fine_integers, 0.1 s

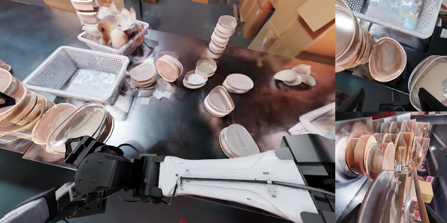R 150 224 185, 49 82 -29, 13 26 96, 74. L 228 357 312, 44 1 -90, 3 -100 0, 74. Camera 59 10 530, 47 -12 -87, -12 -99 7
15020,22436,18463,5826,22125,16311,7360,22784,35734,31189,-30556,-466,-7113,7435

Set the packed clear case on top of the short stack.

15911,26990,18476,3250,23655,17555,6932,22788,35717,31191,-30560,-466,-7116,7353
